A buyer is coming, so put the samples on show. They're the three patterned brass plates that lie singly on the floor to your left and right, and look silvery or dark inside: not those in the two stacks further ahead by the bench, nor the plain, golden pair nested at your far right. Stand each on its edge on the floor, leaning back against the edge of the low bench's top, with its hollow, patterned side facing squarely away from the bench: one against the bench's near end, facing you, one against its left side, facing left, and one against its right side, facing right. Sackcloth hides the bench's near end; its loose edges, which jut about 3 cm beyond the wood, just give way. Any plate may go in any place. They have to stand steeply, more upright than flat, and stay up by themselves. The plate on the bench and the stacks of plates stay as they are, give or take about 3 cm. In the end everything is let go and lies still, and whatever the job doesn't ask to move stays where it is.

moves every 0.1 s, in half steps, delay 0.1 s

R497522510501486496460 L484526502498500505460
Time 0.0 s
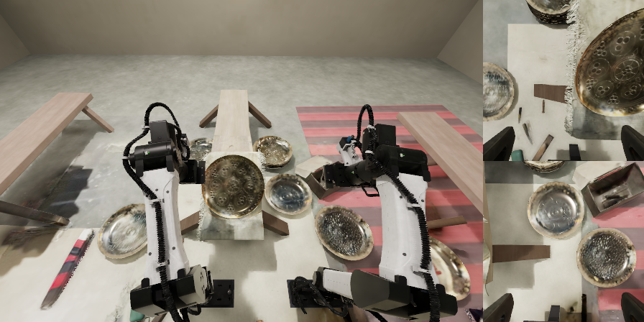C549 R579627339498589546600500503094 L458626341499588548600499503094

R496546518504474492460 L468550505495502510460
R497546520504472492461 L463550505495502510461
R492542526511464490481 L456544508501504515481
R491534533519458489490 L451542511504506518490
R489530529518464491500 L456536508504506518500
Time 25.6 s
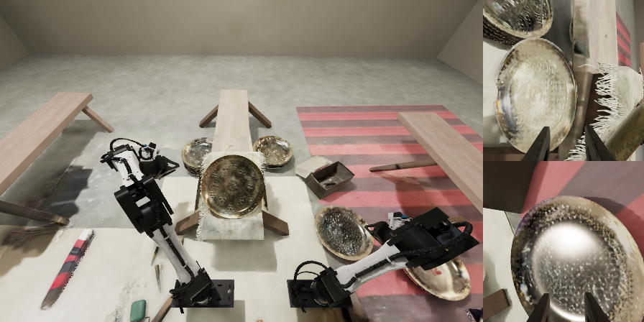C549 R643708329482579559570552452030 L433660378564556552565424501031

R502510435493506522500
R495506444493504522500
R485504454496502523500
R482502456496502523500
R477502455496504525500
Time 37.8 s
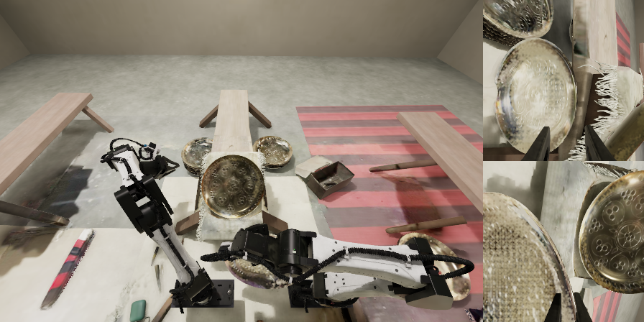C549 R507658305472577557482438576011 L433660378564556552565424501031

R466494525521524529490
R473492525520524527490
R473490525520524527490
R475490524518524527490
R475490526518526527490
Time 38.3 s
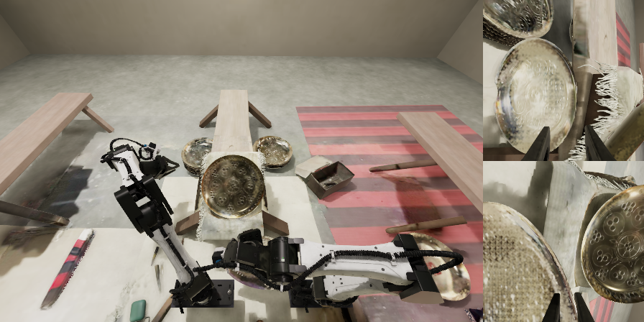C549 R502661304470574560482434573013 L433660378564556552565424501031

R475490526518526527490
R480488526517526528490
R482482528515526531490
R487478528513526531490
R489474528514524527488
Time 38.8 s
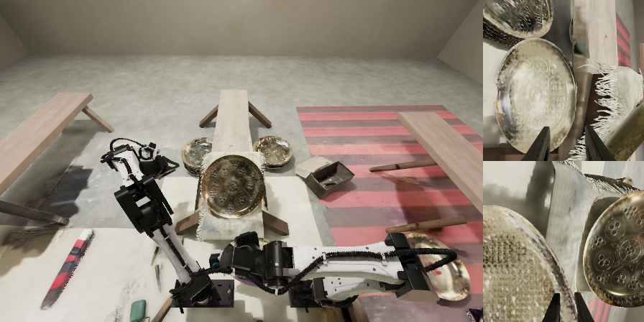C549 R501665304471573562484433572010 L433660378564556552565424501031

R483456530518520525494
R487442528519514523494
R487442528520512520494
R488444526519510518494
R492448524518508515494
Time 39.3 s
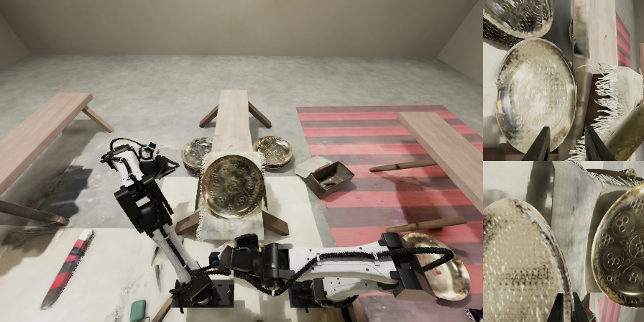C549 R500667304471572563491433573007 L433660378564556552565424501031

R494454519515506512494
R497462516512504509494
R500476511508504505494
R500492506
hold
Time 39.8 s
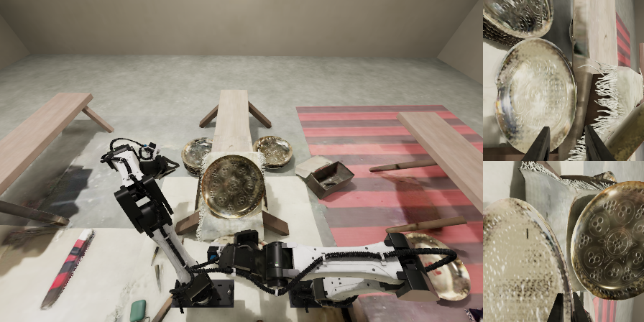C549 R499661307469566569499427569007 L433660378564556552565424501031

hold
R500504500
R499504498
R499504498
R499504498
R500504500
R500504500
R499504498
R499504498
R494512500502490506494
R485520501502482512494
R479530501505474519494
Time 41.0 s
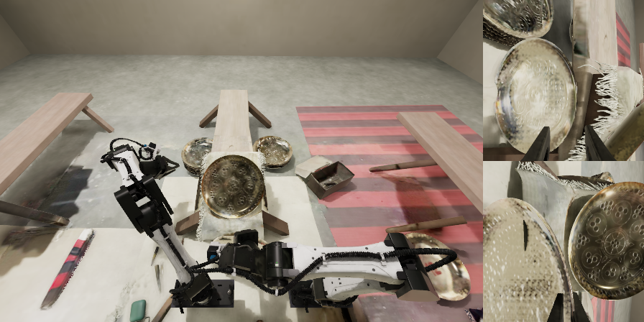C549 R498661307467564570499426567007 L433660378564556552565424501031

R477532500502468523494
R468528501503466526494
R457520499503464533494
R453520500503468533494
R456516501501472532494
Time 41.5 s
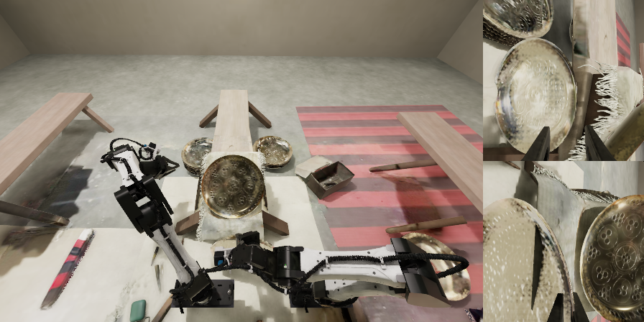C549 R498670309454560566494424565007 L433660378564556552565424501031

R458508502500476530494
R460504502499478528494
R463502497500482523494
R466506495499484520494
R470510494497486516494
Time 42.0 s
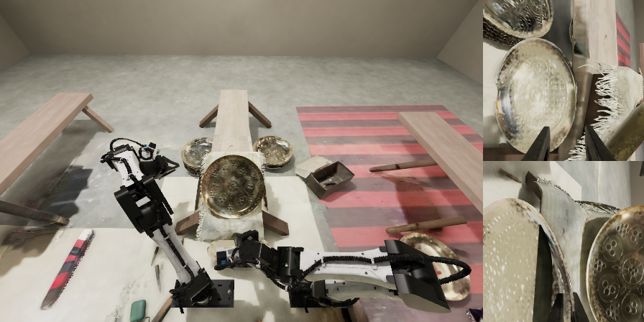C549 R496674311445555563495423563007 L433660378564556552565424501031

R476514494497488516494
R478516493497488514494
R478514493497490514494
R478506493497490514494
R480504492495490515494
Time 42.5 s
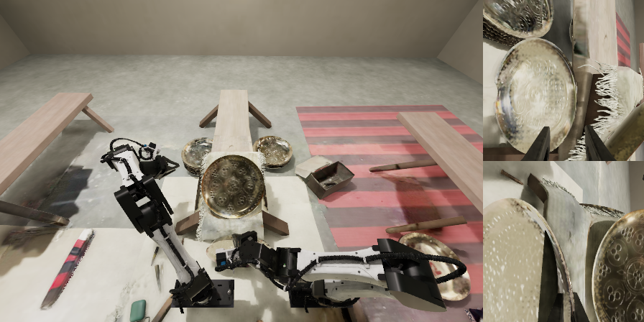C549 R495676311443554562494422562007 L433660378564556552565424501031

R481504494495492515494
R481504494495492515494
R481504494495492515494
R482504492495492515494
R482504492495494515494
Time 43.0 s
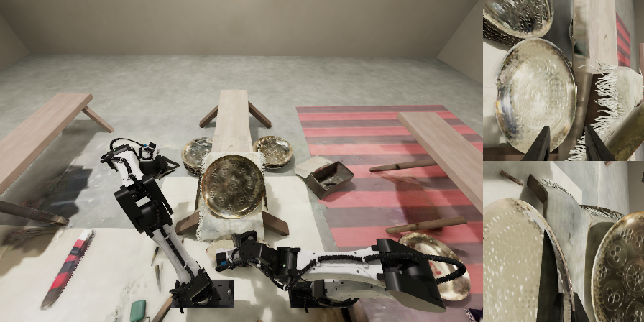C549 R494676311442553562494421561007 L433660378564556552565424501031

R483502489494494513493
R483502489491494512493
R485502488491496512493
R485502488491496512493
R485502488491496512493
R485502488491496512493
R491502493494498506526
R495500498497498503526
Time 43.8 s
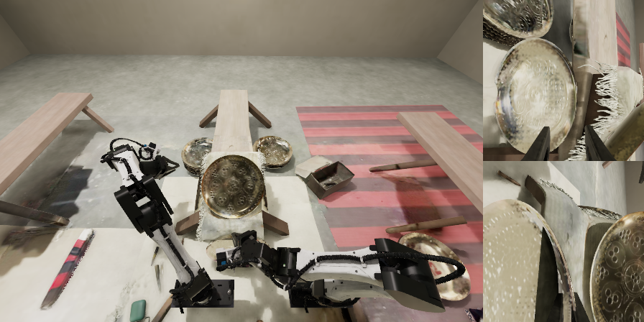C549 R494676312441551563495420560010 L433660378564556552565424501031

R497500492496498501519
R507510483495498493500
R508506469494498489500
R510496458494498489500
R520472444493502488500
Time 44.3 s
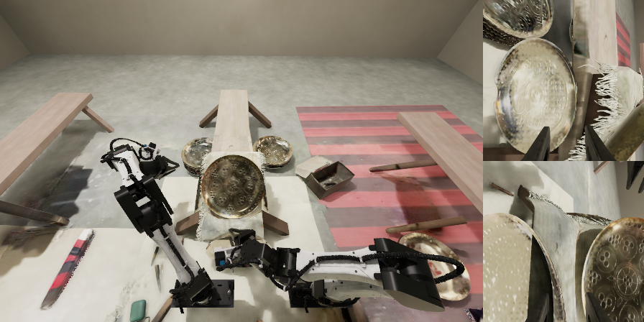C549 R492673311438547563499419559032 L433660378564556552565424501031

R531454440494508483500
R556444456494520472500
R580448475495532462500
R583486495495528457500
R577520502496520459500
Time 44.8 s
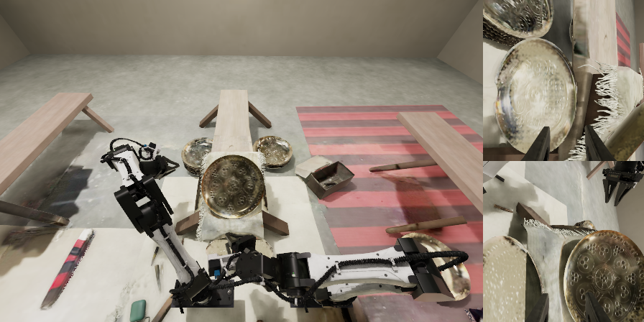C549 R491655302439546565505421561032 L433660378564556552565424501031

R569544503497512463500
R555538499499508468500
R544528497500504477500
R539524496499504479500
R532520495499502481500
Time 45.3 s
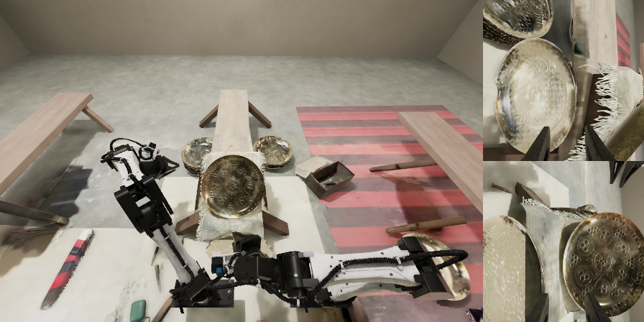C549 R496657303448552568502421561032 L433660378564556552565424501031

R528520496499500481500
R523516498500500483500
R519512499500500487500
R513506500499500492500
R506502498
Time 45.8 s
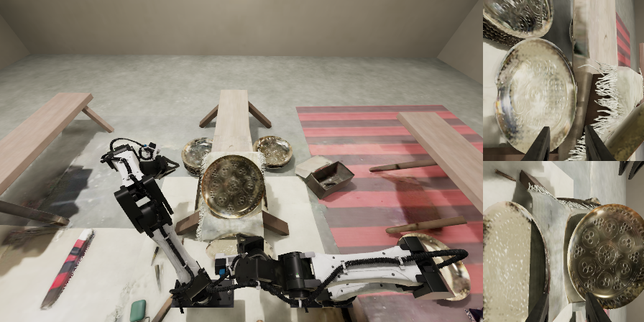C549 R500659302452555568497421562032 L433660378564556552565424501031

hold
hold
hold
hold
hold
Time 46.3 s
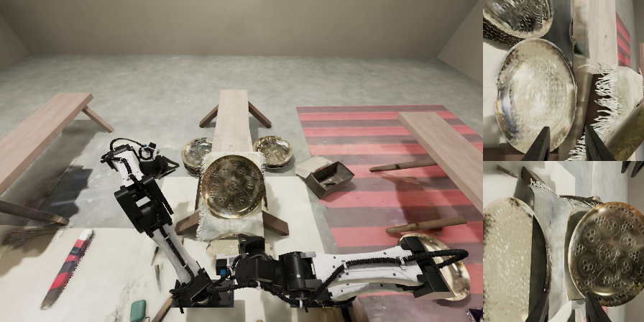C549 R500659302453556568496421562032 L433660378564556552565424501031

hold
hold
hold
hold
hold
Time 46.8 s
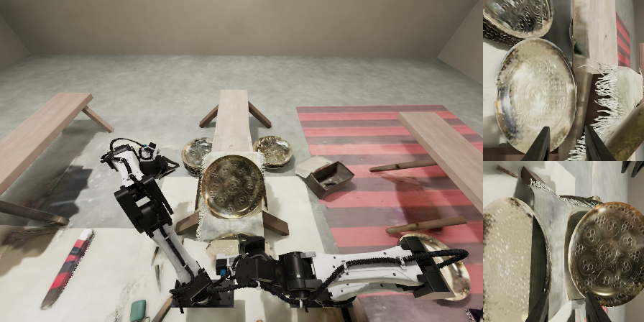C549 R500659302453556568496421562032 L433660378564556552565424501031

hold
hold
hold
hold
hold
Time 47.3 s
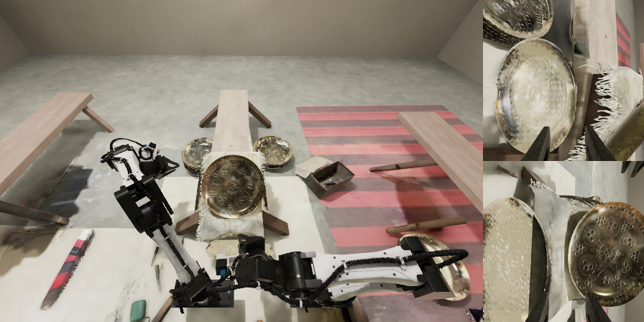C549 R500659302453556568496421562032 L433660378564556552565424501031

done
